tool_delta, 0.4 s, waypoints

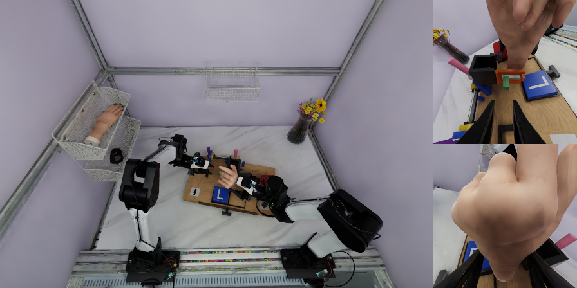R 82 733 391, -88 14 46, 39 -35 85, 62. L -19 748 461, 91 40 -11, -27 37 -89, 29. Camera 883, 1 77 63, 100 -1 0

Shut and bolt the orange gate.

R512512502494504500459 L503499500500502501499
